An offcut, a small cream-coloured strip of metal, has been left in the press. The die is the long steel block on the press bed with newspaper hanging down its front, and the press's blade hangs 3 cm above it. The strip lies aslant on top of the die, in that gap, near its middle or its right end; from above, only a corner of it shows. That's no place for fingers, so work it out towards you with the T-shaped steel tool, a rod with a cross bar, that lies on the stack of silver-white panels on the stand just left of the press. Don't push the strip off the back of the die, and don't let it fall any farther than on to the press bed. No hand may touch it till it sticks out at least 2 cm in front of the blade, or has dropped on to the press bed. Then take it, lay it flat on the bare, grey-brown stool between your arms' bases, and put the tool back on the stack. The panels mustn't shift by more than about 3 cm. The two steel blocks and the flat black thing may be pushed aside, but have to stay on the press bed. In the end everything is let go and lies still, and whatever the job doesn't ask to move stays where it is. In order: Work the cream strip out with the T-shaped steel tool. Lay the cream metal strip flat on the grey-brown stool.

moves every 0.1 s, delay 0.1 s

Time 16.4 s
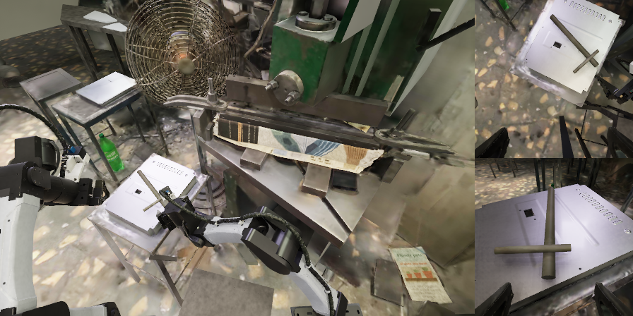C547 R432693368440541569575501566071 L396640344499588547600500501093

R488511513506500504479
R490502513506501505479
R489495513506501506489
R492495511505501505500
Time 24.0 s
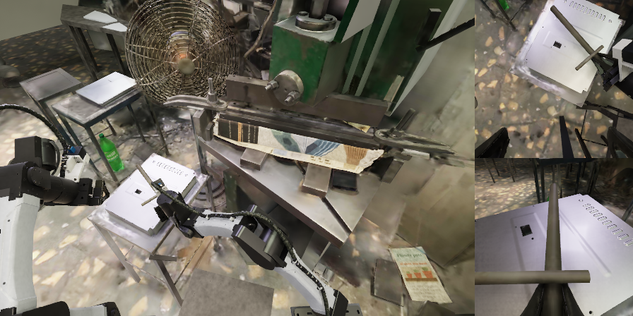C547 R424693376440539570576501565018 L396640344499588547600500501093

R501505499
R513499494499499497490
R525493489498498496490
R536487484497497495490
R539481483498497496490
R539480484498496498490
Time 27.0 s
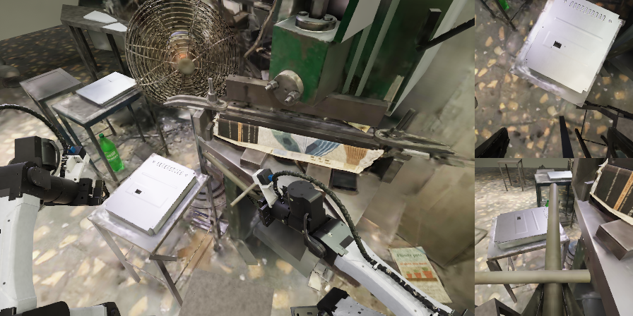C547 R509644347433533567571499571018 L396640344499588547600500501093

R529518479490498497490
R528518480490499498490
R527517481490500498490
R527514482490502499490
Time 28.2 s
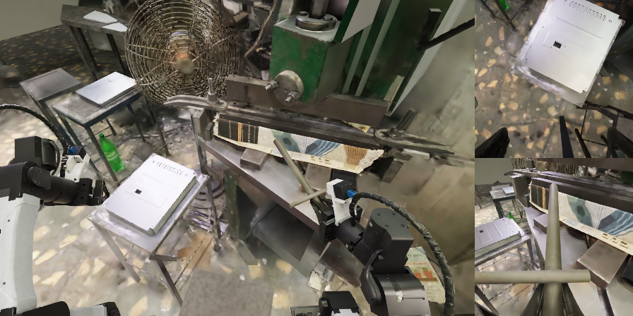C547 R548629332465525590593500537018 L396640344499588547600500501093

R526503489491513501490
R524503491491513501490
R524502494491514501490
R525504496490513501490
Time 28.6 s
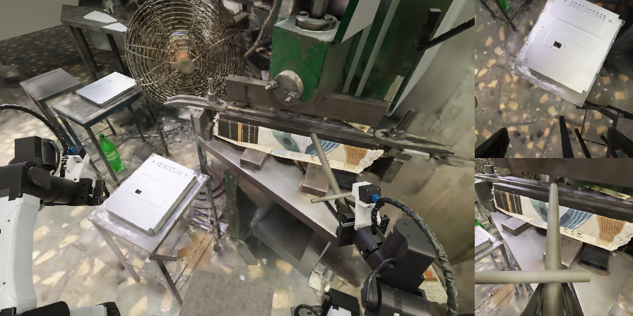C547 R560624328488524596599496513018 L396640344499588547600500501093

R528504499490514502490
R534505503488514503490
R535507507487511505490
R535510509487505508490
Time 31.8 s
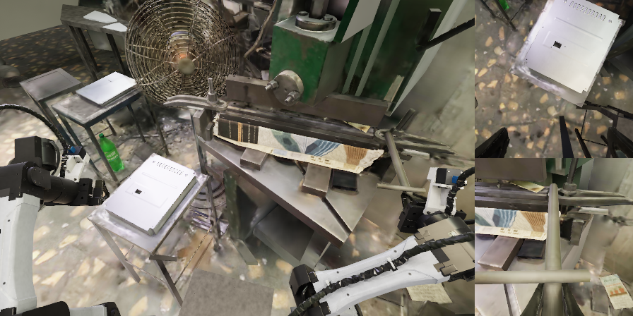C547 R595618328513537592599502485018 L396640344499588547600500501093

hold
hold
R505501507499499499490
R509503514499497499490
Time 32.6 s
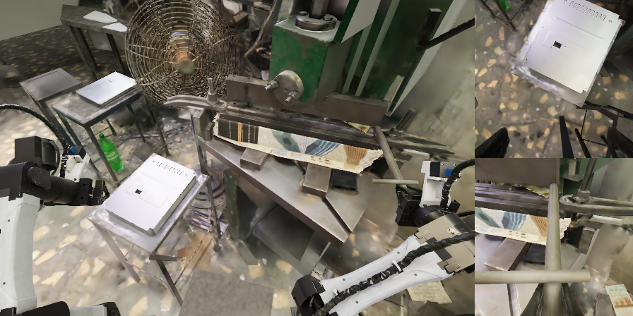C547 R593618333504536593600502495018 L396640344499588547600500501093

R528506521497500497490
R500500500500500500490
R500500500500500500490
R500499497
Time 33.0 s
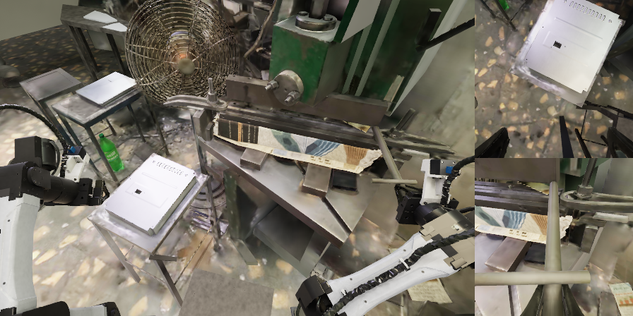C547 R594619334502538593600505495018 L396640344499588547600500501093

R500498499
hold
hold
R501498500
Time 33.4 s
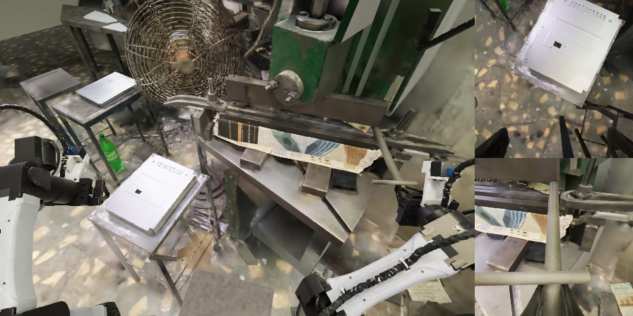C547 R594619333502537593600506496018 L396640344499588547600500501093

R501498500
R501498500
R501498500
hold
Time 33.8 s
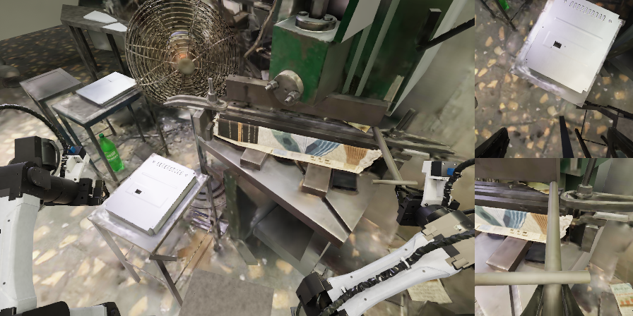C547 R594619333502537593600505496018 L396640344499588547600500501093

hold
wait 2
R500501499500499499490
R501502498499498498490
R503502497
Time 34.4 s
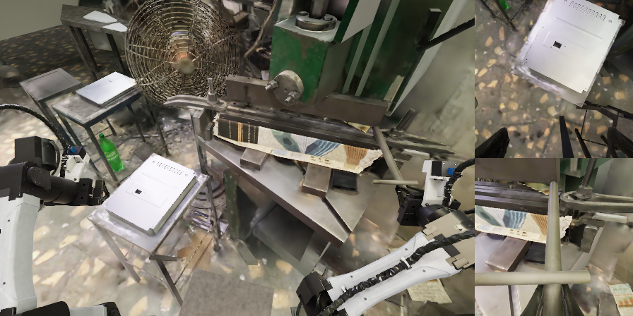C547 R594619333502537593600504496018 L396640344499588547600500501093

R503502497
R503503497499498498490
R501503498
R502502498499498498490
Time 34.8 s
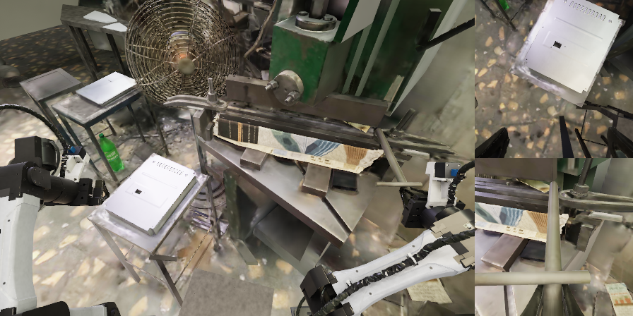C547 R596620332502538592600501497018 L396640344499588547600500501093

R502502497
R503501498
R504501499500499500490
R504501502
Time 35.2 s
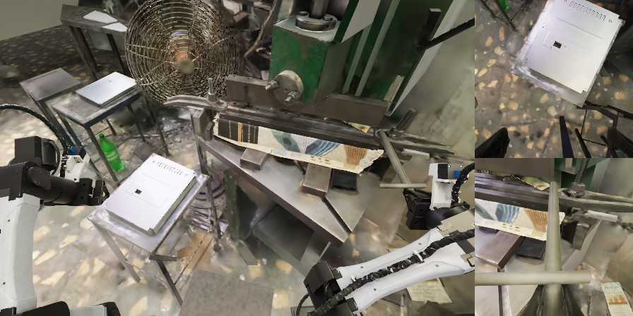C547 R598620331503539592600499497018 L396640344499588547600500501093

R504500503
R502499503
R503498505
R504498506500499500490
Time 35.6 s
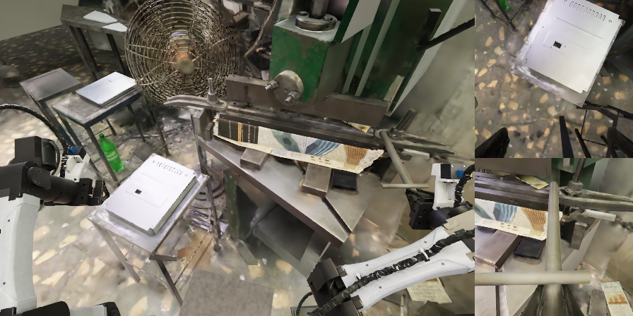C547 R600620332503539592600499497018 L396640344499588547600500501093

R504498506
R505499507
R506500507499499501490
R505501505
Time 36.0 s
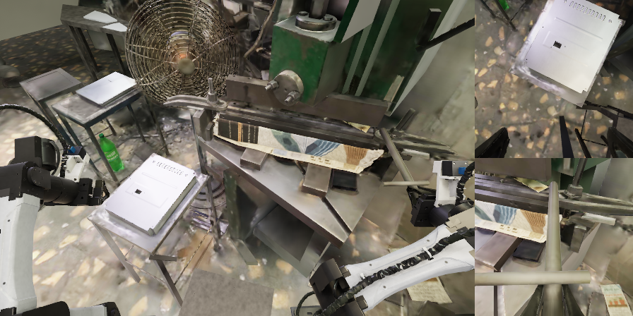C547 R601619334501539592600499499018 L396640344499588547600500501093

R506501506
R506502506
R504501506499500499490
R506502506
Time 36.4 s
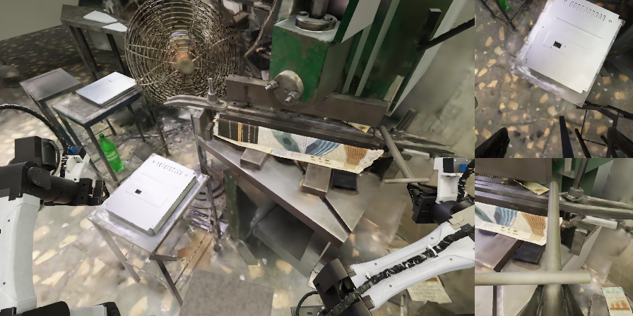C547 R601619335499538592600500501018 L396640344499588547600500501093

R508503507498500500490
R507503506
R508504506
R507503507498501499490
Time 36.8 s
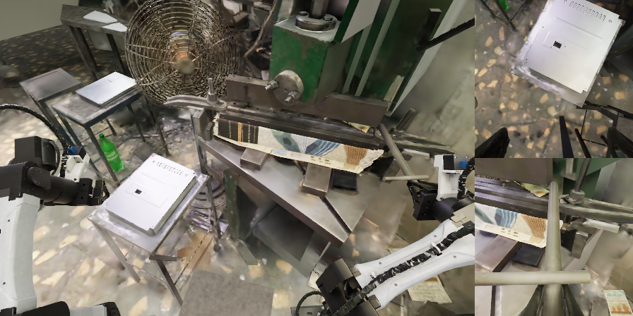C547 R602619337497538592600500503018 L396640344499588547600500501093

R505502506
R507503506498501499490
R507503507498500499490
R506503506
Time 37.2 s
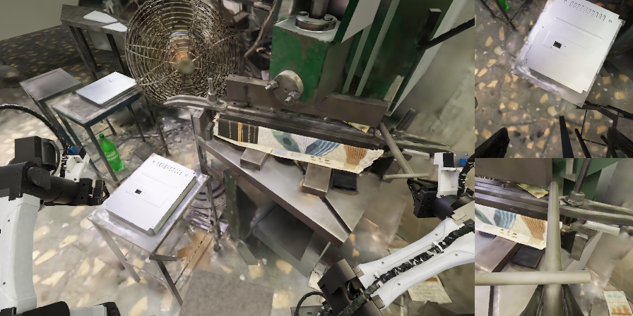C547 R603619339496538592600500504018 L396640344499588547600500501093

R506502507
R506501508498500498490
R506500507
R507500507
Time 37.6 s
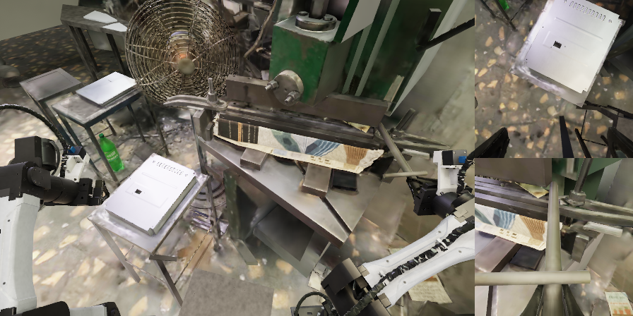C547 R604620341494539592600501506018 L396640344499588547600500501093

R506500508499500498490
R505500506
R506500508
R506499508499500498490
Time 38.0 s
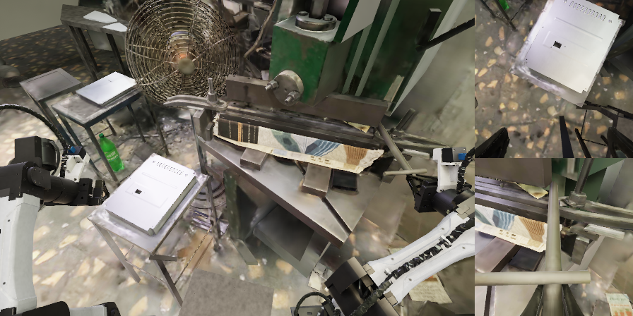C547 R605620343493539592600501508018 L396640344499588547600500501093

R506500507
R507500508
R506500508499500498490
R506500507
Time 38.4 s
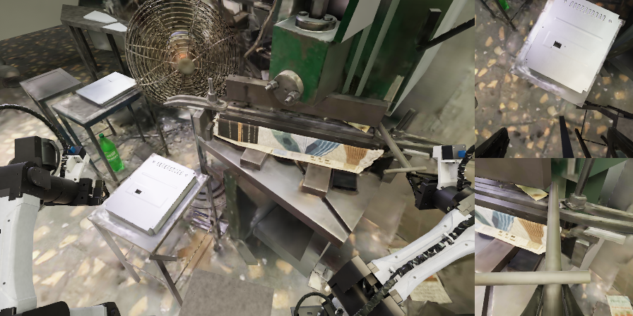C547 R605620344491539592600501509018 L396640344499588547600500501093

R506500507
R506500508499500498490
R505500507
R505500505
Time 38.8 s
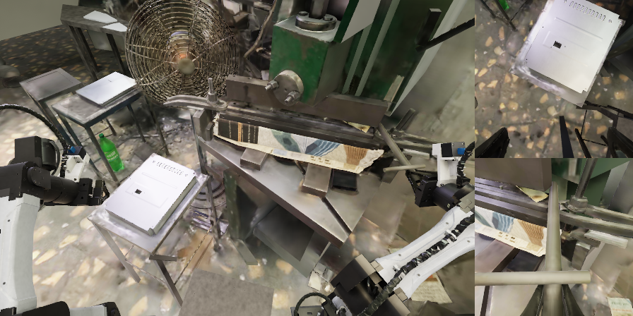C547 R606620346489539592599502511018 L396640344499588547600500501093

R504500503498502498490
R503500502499502497490
R503500502499502498490
R504501501498502498490
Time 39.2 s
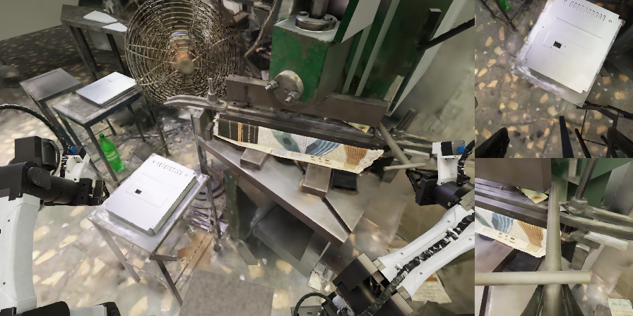C547 R606620347489539591599501511018 L396640344499588547600500501093

R503501501498502498490
R503501500
R502500500
hold
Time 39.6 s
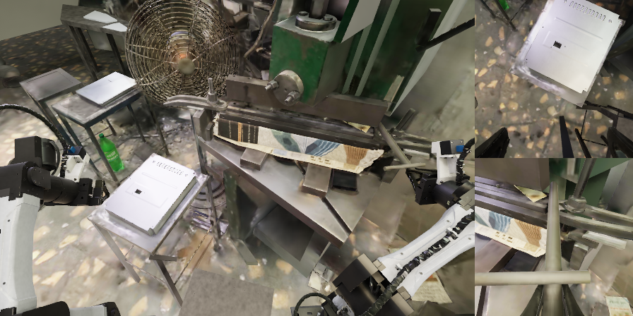C547 R607620347491541591600500510018 L396640344499588547600500501093

hold
hold
hold
hold
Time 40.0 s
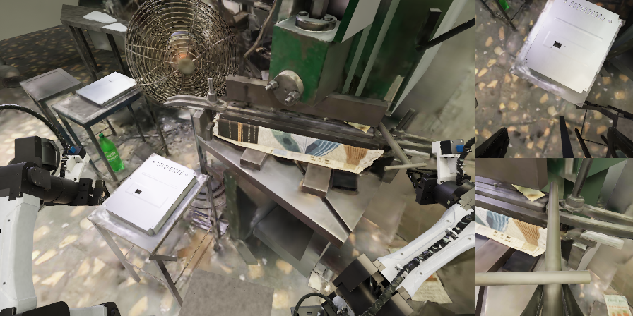C547 R607620347491541591600500509018 L396640344499588547600500501093

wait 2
R500502502
R501503504
R499506505
R498509505
R495511502
R493509499499500501490
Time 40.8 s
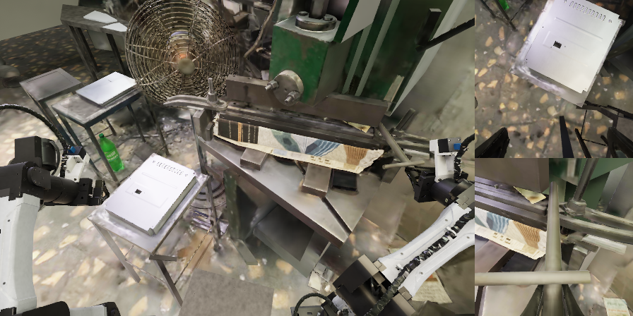C547 R607620349490540591599499511018 L396640344499588547600500501093

R493504497
R491502496
R490504495
R490505496
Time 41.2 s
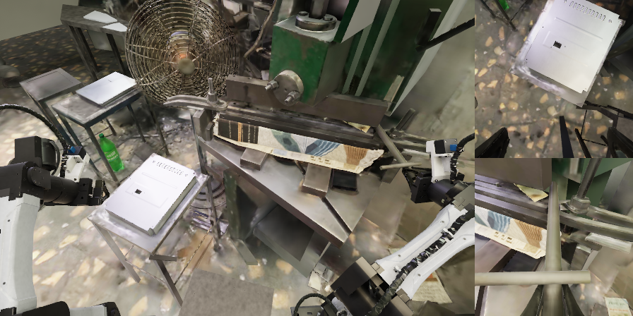C547 R605621349490540591599499511018 L396640344499588547600500501093

R490505495499499501490
R491505495
R492506494
R490507493
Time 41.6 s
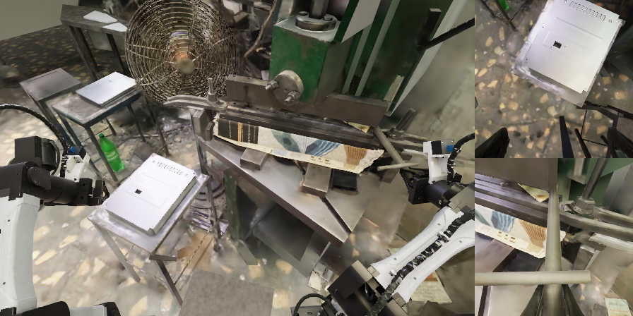C547 R603621348490540591599498511018 L396640344499588547600500501093

R488507492
R489507492
R489507492498500503490
R489508492498500503490
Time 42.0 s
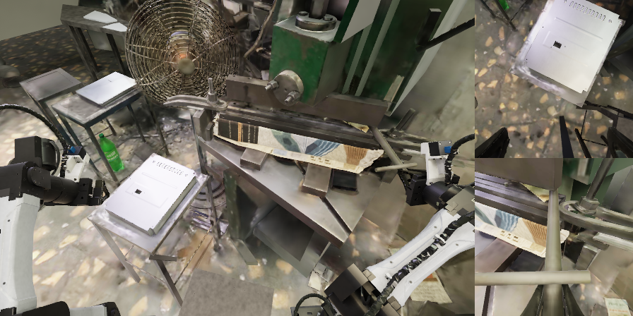C547 R601620347490540591599498512018 L396640344499588547600500501093

R489508492498499503490
R489509492498499503490
R488509492498499503490
R489508493499499503490
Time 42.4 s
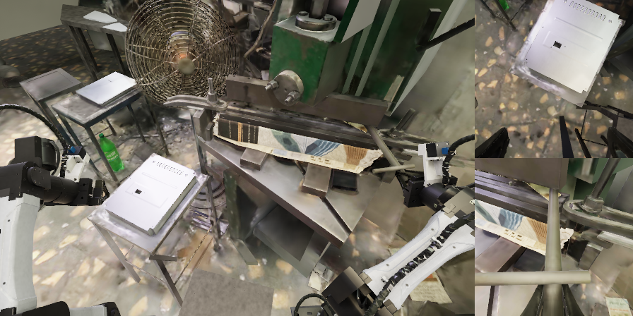C547 R599620346490540591599498512018 L396640344499588547600500501093

R488508492499499503490
R488508492499499503490
R489508492499499503490
R489508492499499503490
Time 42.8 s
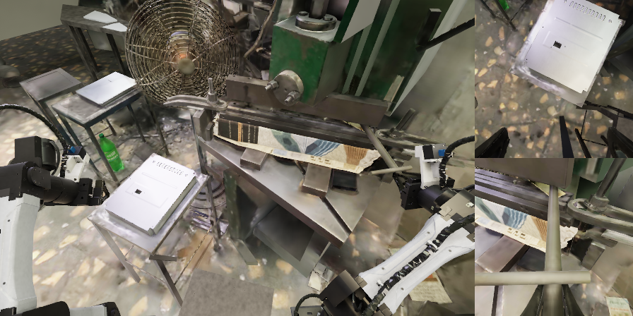C547 R597620344490540591599497512018 L396640344499588547600500501093

R489508492499499503490
R489508493499499504490
R489508493499499504490
R488508492499499504490
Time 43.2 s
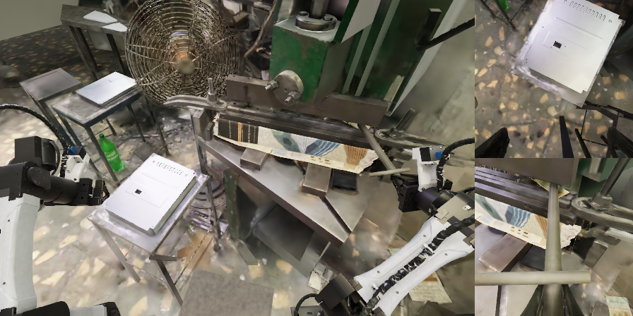C547 R595620343490541591599497512018 L396640344499588547600500501093

R489508493499499504490
R489507492499499504490
R489507493500499504490
R490507494500499504490
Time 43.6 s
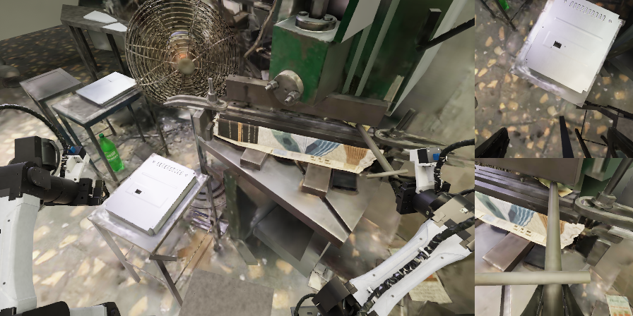C547 R593620342490541591599496512018 L396640344499588547600500501093

R491507495500499504490
R493507497500498504490
R495507498500498504490
R495507498499498505490
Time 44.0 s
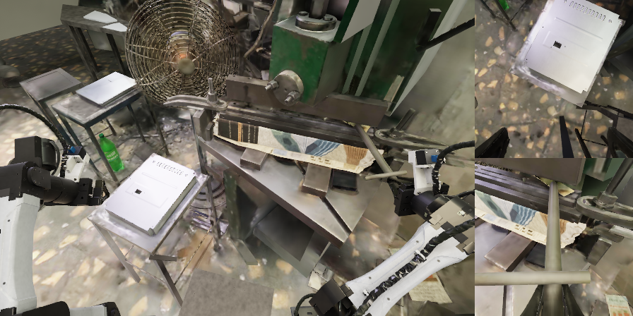C547 R592620341491541591599496512018 L396640344499588547600500501093

R496507498499499505490
R496506498500499504490
R497505499500499503490
R497501499
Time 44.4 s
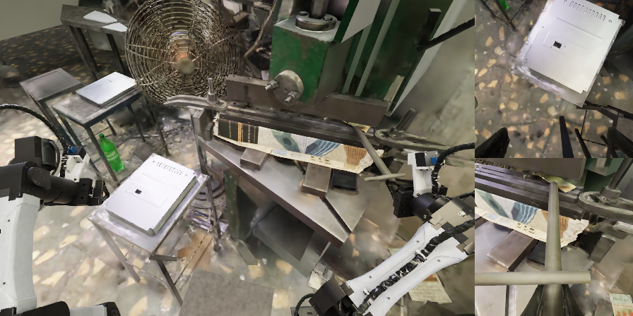C547 R592622340489542590599499512018 L396640344499588547600500501093

R497498500
R498498500
R499498500
R499498500
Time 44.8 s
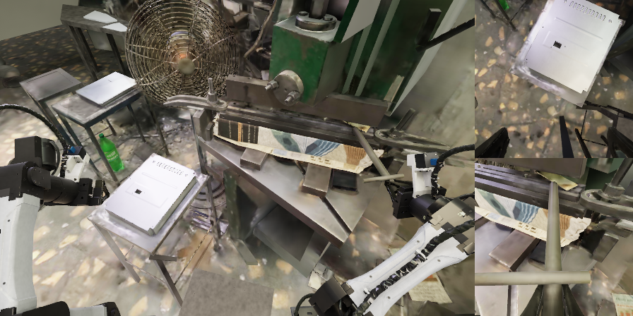C547 R591623340488541590599500513018 L396640344499588547600500501093

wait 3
R499499498
R497498495
R495498493501500501490
R496498494
R496497494
R496497493501501500490
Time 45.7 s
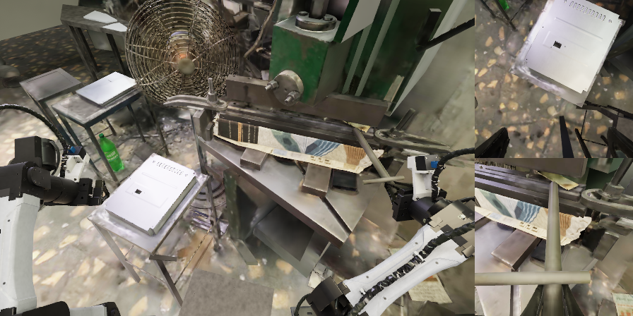C547 R591622338488541591599500513018 L396640344499588547600500501093

R497496493
R498495493
R498495493501501500490
R500496494501502500490
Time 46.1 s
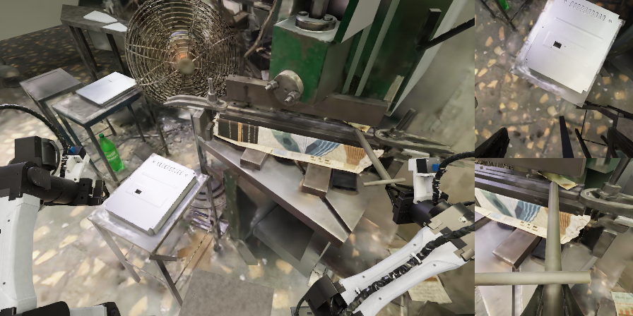C547 R590622336490540591599500511018 L396640344499588547600500501093

R501497494
R501497494500502501490
R502497494500503501490
R503498496501503501490
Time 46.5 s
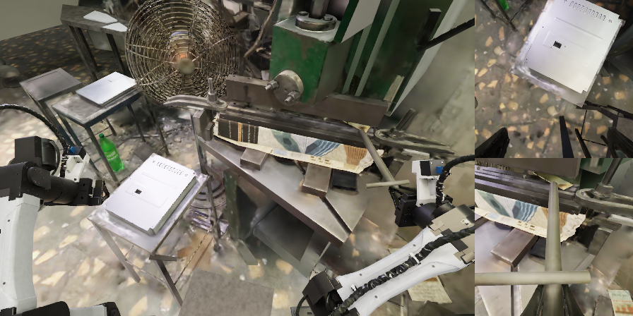C547 R591621334493540591600499508018 L396640344499588547600500501093

R504498496501503501490
R504498496501503501490
R504499497500503502490
R504499497500503502490
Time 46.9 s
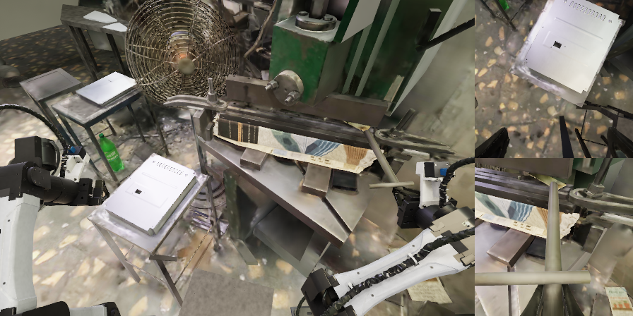C547 R593620333498540592600498503018 L396640344499588547600500501093

R504499497500503502490
R506498496500504502490
R506498496500504501490
R506498497500503501490
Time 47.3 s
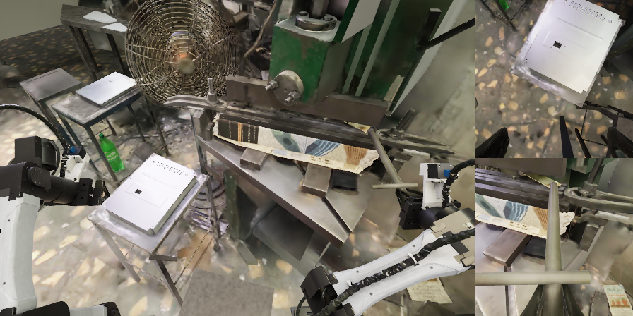C547 R594620332500540592600498501018 L396640344499588547600500501093

R506498498501503502490
R507498499501503502490
R507498499500503502490
R508498501
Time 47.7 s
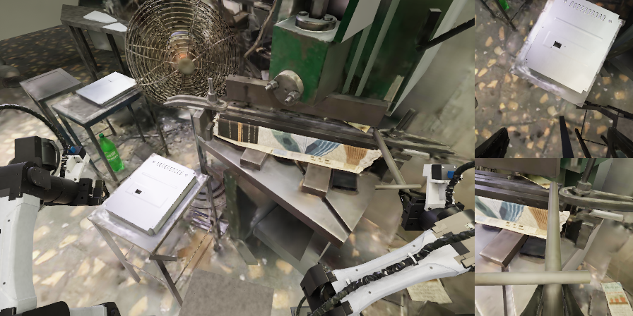C547 R595620331502540592600499498018 L396640344499588547600500501093

R509498501
R511498502
R513498503
R513499505500501500490
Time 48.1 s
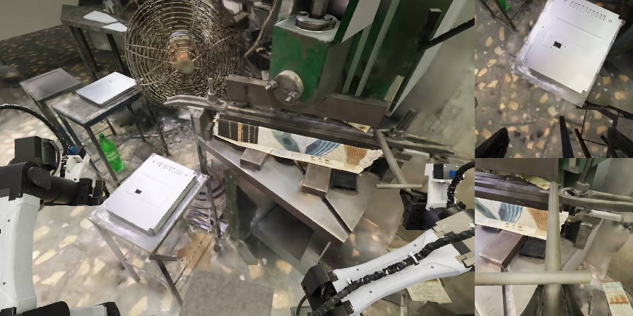C547 R596620331503539592600499497018 L396640344499588547600500501093

R513499506
R514499506500500499490
R514500507
R513501506
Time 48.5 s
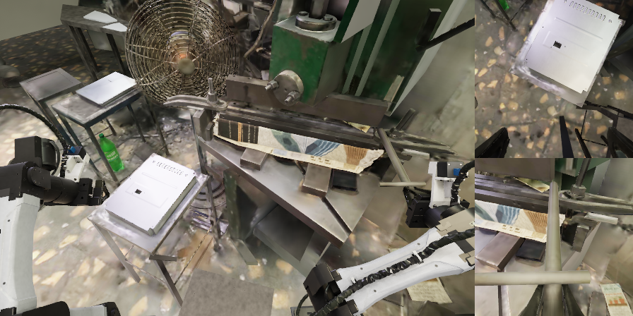C547 R598619333503539592600499498018 L396640344499588547600500501093

R512500507499500500490
R512499507
R512500506499500500490
R513500506
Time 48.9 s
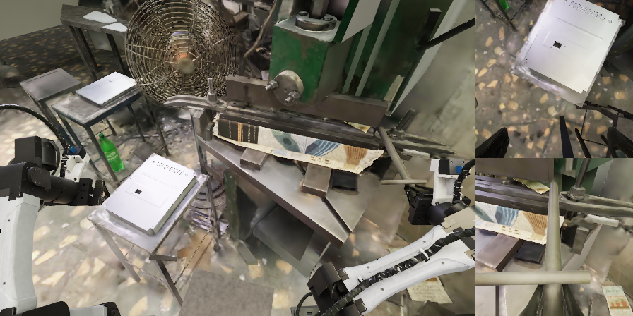C547 R600619334501538592600500500018 L396640344499588547600500501093

R513500507499500499490
R511500507
R511499508
R511500508498501499490
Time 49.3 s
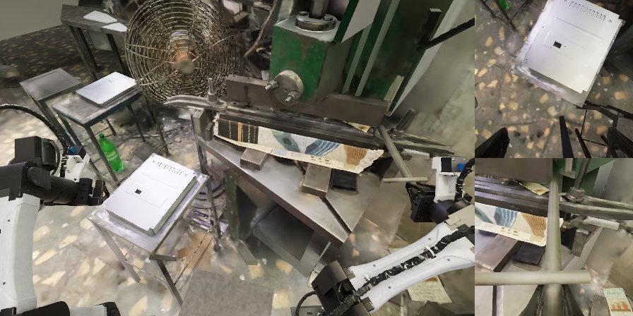C547 R601619336499538593600500501018 L396640344499588547600500501093

R511500507
R512501508498501499490
R511500508
R511500507498501498490
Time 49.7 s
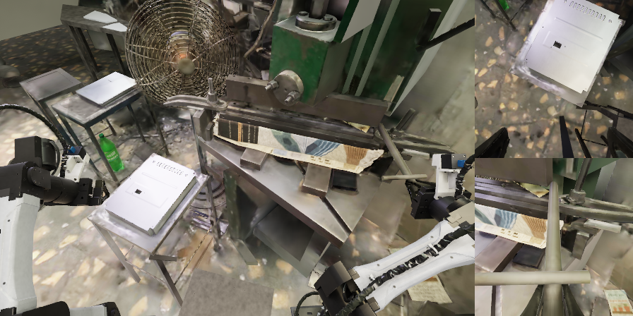C547 R602619338497538592600501503018 L396640344499588547600500501093

R511500508498500498490
R511500509
R510500508
R510499509499500498490
